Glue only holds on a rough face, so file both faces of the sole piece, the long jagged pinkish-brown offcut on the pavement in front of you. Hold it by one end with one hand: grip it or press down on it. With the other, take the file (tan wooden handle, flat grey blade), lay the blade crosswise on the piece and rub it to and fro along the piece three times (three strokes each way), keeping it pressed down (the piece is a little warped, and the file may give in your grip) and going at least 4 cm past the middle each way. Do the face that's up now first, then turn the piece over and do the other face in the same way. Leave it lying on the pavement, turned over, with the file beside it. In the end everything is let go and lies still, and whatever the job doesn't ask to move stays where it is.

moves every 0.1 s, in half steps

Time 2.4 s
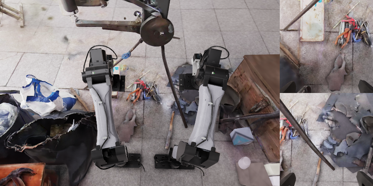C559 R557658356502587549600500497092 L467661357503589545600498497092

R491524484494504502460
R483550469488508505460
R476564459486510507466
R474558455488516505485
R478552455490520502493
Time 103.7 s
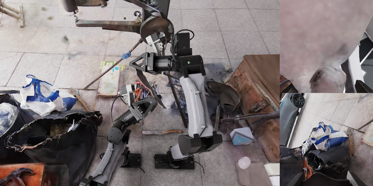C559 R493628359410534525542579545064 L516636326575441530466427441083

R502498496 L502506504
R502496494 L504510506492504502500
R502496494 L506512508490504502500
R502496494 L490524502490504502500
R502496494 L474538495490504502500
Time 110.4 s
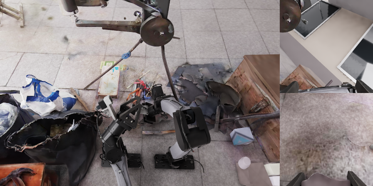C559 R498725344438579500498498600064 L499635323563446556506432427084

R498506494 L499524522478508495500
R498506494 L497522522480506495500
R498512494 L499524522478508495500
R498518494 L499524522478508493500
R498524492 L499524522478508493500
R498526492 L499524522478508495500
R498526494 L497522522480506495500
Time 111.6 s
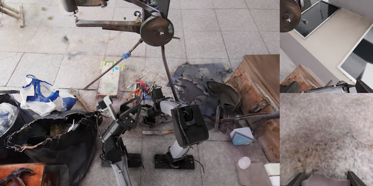C559 R498730343438579500498499600064 L499635323563446556506432427084

R496506496496500500518 L497522522480506495500
R496506496498500500518 L497522522480506495500
R498506496496500500511 L499524522478508495500
R498508496 L499524522478508493500
R500508496 L499524522478508495500
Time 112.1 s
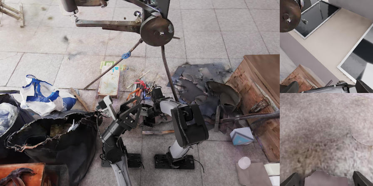C559 R498730343438579500498498600081 L499635323563446556506432427084

R500508496 L499524522478508495500
R498484496 L497522522480506495500
R498462496 L499524522478508493500
R521450483500504498500 L504546536468508497493
R543440470502508494500 L508566550458506502493
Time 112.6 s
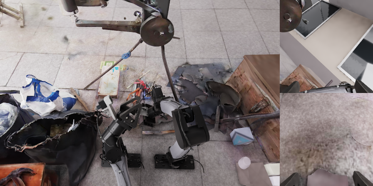C559 R499727343438579501498497600081 L499636324563447556507431428079

R562442455502510490500 L511584560452506506486
R577466442497504482500 L511596562448502510486
R585488426491498474500 L507604562447498514486
R587498422491492468500 L510608554447498516486
R588504420490488466500 L510608548447500520486
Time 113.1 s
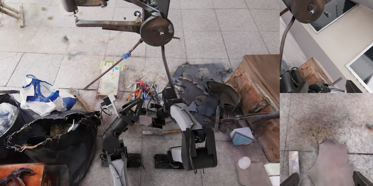C559 R512718338447584509500490599081 L501647331565464566514420442053

R590508420488484464500 L512614542447502520486
R590512420486484465500 L510614538449502520486
R587528424482478467494 L513618529449506522486
R585540428480474467494 L515620525449508524486
R571544435479474471488 L515610521453508522486
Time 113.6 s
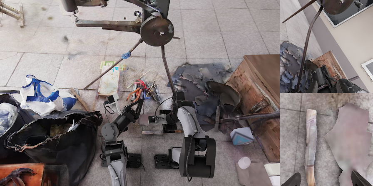C559 R528722330464593504490492599073 L501661337566488574528413460026

R546534446481480481488 L517620517449512524486
R524520457483486489488 L515626515449512528486
R512510465486492495488 L510602510457512522489
R509506468486498497488 L512606503457514522492
R507506468484500499488 L512608499457516524494
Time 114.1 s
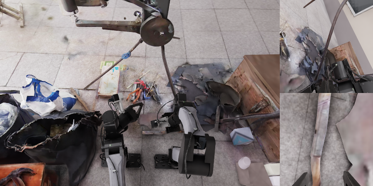C559 R532724328470595501482494598050 L502678341568515572542412478001

R505504468484502499488 L512588497465516518500
R503504468484502499492 L512594495461518520500
R503504468484502499500 L512596491461522522500
R503504468484502499500 L512576489467520516500
R503504468484502499500 L511586485465524516500
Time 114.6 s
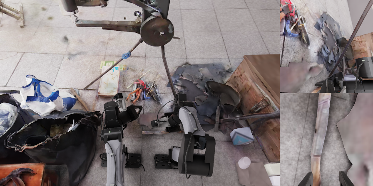C559 R533724328470595501482494598040 L502692344569538562555417491000

R503504468484502499500 L511588481463526516500
R503504468484502499500 L511570481466522510500
R503504472486502499500 L509570478466524508500
R501504478488502501500 L509564474470524507500
R501502486492502500500 L509558476470524505500
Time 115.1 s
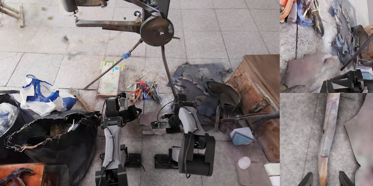C559 R533725325470595496482499598040 L501705345569555547564423496000

R502502492 L511550473472520501500
R502502494 L511542469472516497500
R500502494 L509532470476514495500
R500500494 L507532470472512493500
R500500494 L507530468472510493500
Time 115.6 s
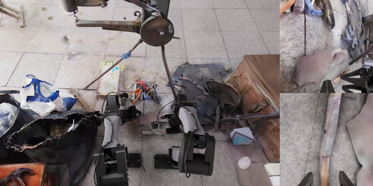C559 R533725324470595495482500598040 L500712345570562536567426497000

R500500496 L507526468474510493500
R500500496 L507526468474510491500
L506526466472508491500
L508524466472506491500
L512516465475504489500
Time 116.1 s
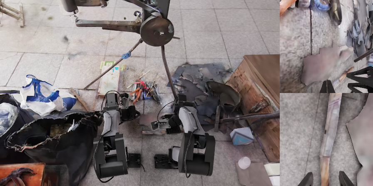C559 R533725324470595495482500598040 L499715345570565530569428496000

L512510465477502489500
L513508467477502487500
L513506467477500487500
L515506467477500487500
L515506467477500487500
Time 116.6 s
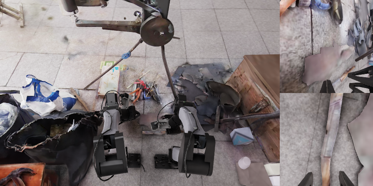C559 R533725324470595494482501598040 L499716345569566529570429495000

L515506467477500487500
L515506467477500487500
L515506467477498485500
L515506467477498485500
L515504469477498487500
L515504471479498487500
L515504471479498487500
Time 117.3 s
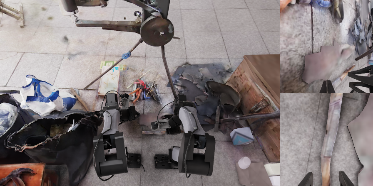C559 R533725324470595494482501598040 L499716344570566528570428496000

L513502473479498487500
L513502473479498487500
L513502473481498487500
L513502475481498487500
L513502475481498487500
L513502475481498487500
L513502475481498487500
L513502475481498487500
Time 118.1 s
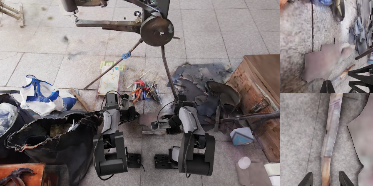C559 R533725324470595494482501598040 L499717343570566526569428498000

L513500477485498487500
L511498483490498490500
L507500488492498492500
L506500490494500494500
L506502492494500496500
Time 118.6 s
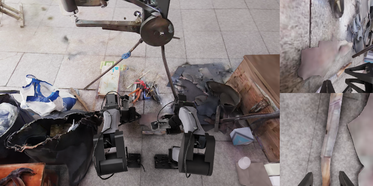C559 R533725324470595494482501598040 L500716342572565524567426501000

L504502492496500496500
L504502494
L504500494
R500510498500498500494 L504500494
R500520498500498500494 L504500494
R500524500 L504500494
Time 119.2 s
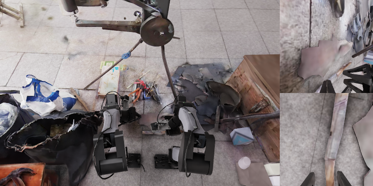C559 R533726321470595491482504598034 L500716342572565523567425502000

R500516510506498500500 L504500494
R503514520510498500500 L504502494
R503516522512498497500 L502502496
R501520520510498500500 L502502496
R501520520510498500500 L502502496
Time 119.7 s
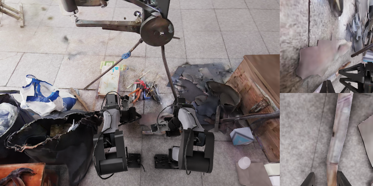C559 R533729321470595490483504598034 L501716341573564523566425502000

R501518516508498500500 L502504496
R501510516510498500500 L500504496
R501504518510498498500 L500504496
R501502518510498500500 L502504496
R501502518510498500500 L502504496
R501502518510498500500 L502504496
R501500518510498500500 L502504496
R501500518510498500500 L502504496
R501500518510498500500 L502504496
R501500518510498500500 L502504496
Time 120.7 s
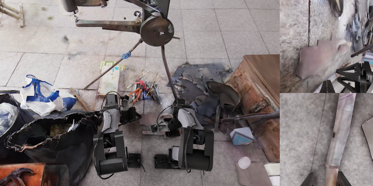C559 R533731321470595490483505598034 L501716341573564523566425502000

R501500518510498500500 L502504496
R501500518510498500500 L500504496
R501500516508498500500 L500504496
R501500512506498500500
R500500508
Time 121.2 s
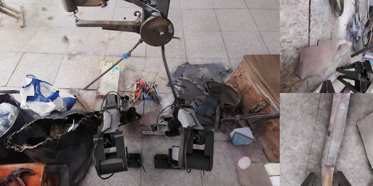C559 R533731323470595493483502598034 L501716341573564523566425503000

R500498506
R500498504
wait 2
R500498504
hold
R498498504502498500465
R500498504502498500465
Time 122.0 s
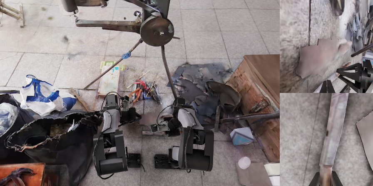C559 R533731323470595493482502598017 L501717341573564523565424503000

R500498502502498500484
R500498502502500500484
R498498502502500500484
R498472502
R498446502
R502434506500514496490 L502502500
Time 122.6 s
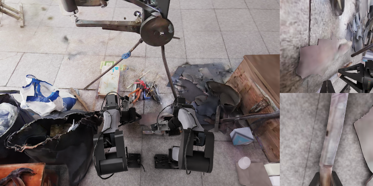C559 R533729324471595495482500598017 L501717341573564523565424503000

R506432506498530494490 L502506500
R508448498492544494490 L502508500
R508458494488552495490 L502510504
R508464498490554494490 L502510506
R510466504494556494490 L502510508502502500500
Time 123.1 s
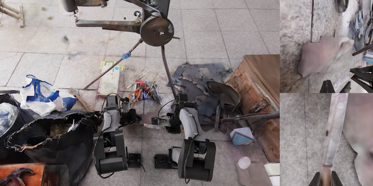C559 R534722325474596500505501600017 L501719339573565521565424505000

R512470507496558494490 L500510510
R514472509496560494490 L500510510
R515476513498560494490 L502508510506502502500
R515478515500560496490 L502508510508502502500
R515480517502560496490 L501508512508502502500
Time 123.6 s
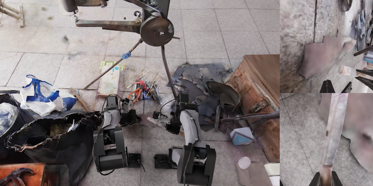C559 R536720326478597505537504593017 L501721339574565520565424506000

R515482519504560496490 L503510512506502502500
R515486521506560498490 L503510512506502502500
R515490525506560498490 L502510510506502502500
R517496527508560498490 L502512510506502502500
R517500527508560500490 L502512510506502502500
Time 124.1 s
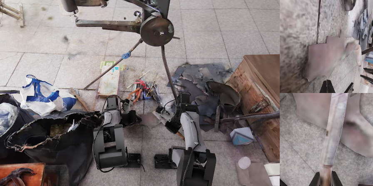C559 R538719328482598510565504576017 L501723339574565520565424505000

R517506525510562500490 L502512510506502502500
R517506527512560499490 L503510512506502502500
R513504525512546499490 L503506512506502502500
R511502528512538499490 L503504512506502502500
R511504528512532499490 L502504510506502502500
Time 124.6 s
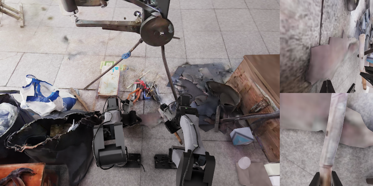C559 R540722329485598515583504555017 L501725340574565520565424505000

R511508528512532499490 L502506508
R511508528512532499490 L502506508
R511504526512526499490 L502504508
R509498524512518497490 L502502508
R509494522512512497490 L502502508
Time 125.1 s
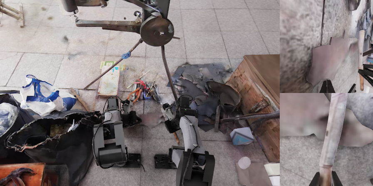C559 R541724330487598517589504545017 L501725340574565520565424505000

R507492522512508497490 L502500508
R507492520510506498490 L502500508
R507492518510506498490 L502500508
R505492518510506498490 L502500508
R507492518510506498490 L502500508
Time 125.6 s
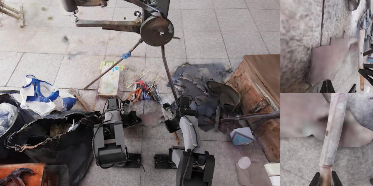C559 R541724330487598518590504544017 L501725340574564521565424504000

R507492518510506498490 L500500508
R507492518510506498490 L500500506
R505492518510506498490 L498500504
R507492518510506498490
R507492518510504498490
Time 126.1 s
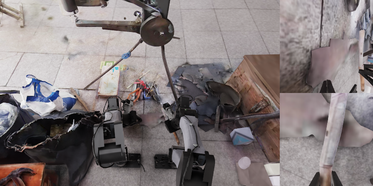C559 R541724330487598518590504543017 L501726340574564521565424503000

R507492518510504498490
R505492518510504498490
R505492518510504498490
R505492518510504498490
R505492518510504498490
R505492518510504498490
R505494516510504498490
R505494512508502498490
R502498508
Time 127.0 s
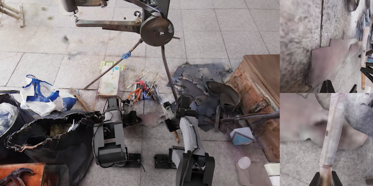C559 R541723332488597522591502542017 L501726340574564521565424503000

hold
hold
hold
hold
L500510504
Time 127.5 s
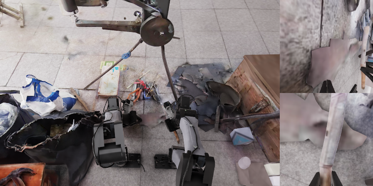C559 R542723332488597522591501542017 L501726340574564521565424503000

R500502502 L500522506
R502504502 L502532506
R502506500500502500490 L502536504500502500500
R502506500 L500534494496502502500
R502506502 L498528490494500506500
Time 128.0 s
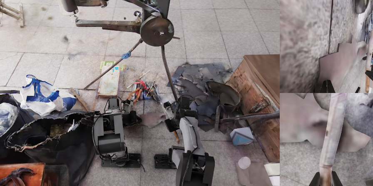C559 R542724332488597523591501542017 L501730342574564520565424503000

R502504502 L491532478491498512500
R502504502 L485542473487498519500
R502506500500502500490 L480550467483496523500
R502506500 L478554463481496523500
R502504500 L476558457479496527500
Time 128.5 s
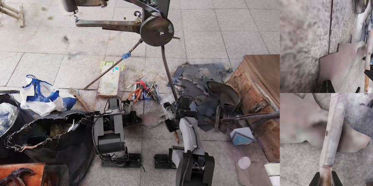C559 R542724332489597523591501542017 L501730342574564520565424502000

R502502502 L472562455477496529500
L470566451475496531500
L468570447473496533500
R502504500 L465574444472496535500
R502504500 L463578442470496537500
L463578444472496537500
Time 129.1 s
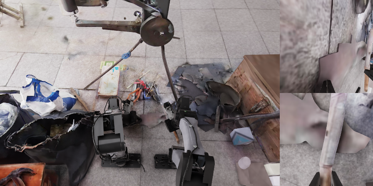C559 R542725333489596524591500541017 L501730342574564520565424502000

L463576444472496537500
L463574446472496537500
L463574446472496537500
L463576444472496537500
L463574446474496537500
L463574446474496537500
L463574446472496537500
L463576446472496537500
L463576444472496537500
R500504500 L463574446474496537500
R500506500 L463574446472496537500
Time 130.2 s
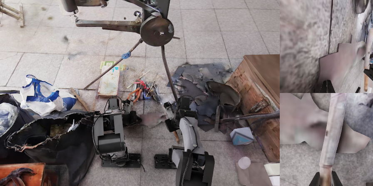C559 R542725332489597523591501541017 L501730342574564521565424502000

R500510500 L463576446472496537500
R500510502 L463576444472496537500
R500510502 L463574446474496537500
R500508502 L463574446474496537500
R500508502 L463576446472496537500
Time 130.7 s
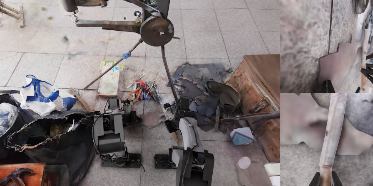C559 R542727332489597523591501541017 L501730342574564521565424502000

R500500500 L463576446472496537500
L463576444472496537500
L463574446474496537500
L463574446472496537500
R482508491496496506490 L463574446472496537500
R465516484495490514490 L463576444472496537500
R449516478495490512490 L463574446474496537500
R435512473495488512490 L463574446474496537500
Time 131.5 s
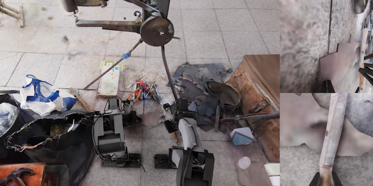C559 R540728332488596524591501542017 L502730342574564521565424502000

R421510470495488512490 L461576446472496537500
R424508463492492510490 L461576446472496539500
R428512463490496508490 L461576446472496539500
R432510463486500507490 L461578444472496539500
R436510467488502505490 L461578444470496539500
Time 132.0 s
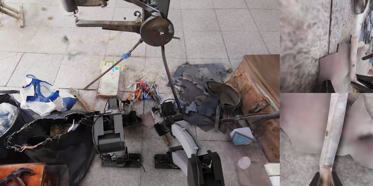C559 R525729328483596521586504550017 L501730342575563521564424502000

R439512469488504503490 L463576444472496539500
R445510476492506500490 L463576444472496539500
R445510480494506500490 L463576444470496539500
R451510482494504502490 L463576444470496539500
R447504480492502506490 L463578444470496539500
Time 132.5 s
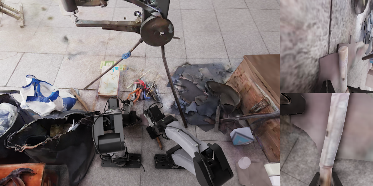C559 R518731326488597522587500549017 L501730342575563521564423502000

R449498482492500510490 L461578444470496539500
R445494480491496514490 L461576444470496539500
R449490480489492519490 L461576444472496539500
R451488482489490519490 L461576444472496539500
R487492485490500506490 L463576444470496539500
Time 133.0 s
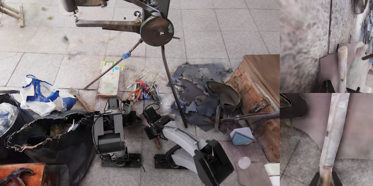C559 R516731325491597523589497545017 L502730342575563521564423502000

R519498487492510492490 L461578444470496539500
R519498487492508492490 L461578442470496539500
R538496496494508492490 L461576444470496539500
R556496503494510492490 L461576444472496539500
R577494511498508490490 L461576444470496539500
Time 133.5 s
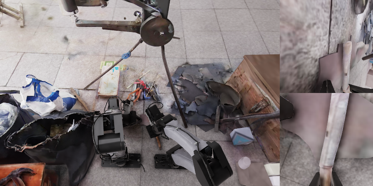C559 R520730327491597522592499539017 L501730342575563521564423502000

R579492510500502490490 L463576444470496539500
R574494509502496492490 L463578444470496539500
R566496509502492494490 L461576444470496539500
R564500507500490496490 L461576444470496539500
R566502509500490494490 L461576444470496539500
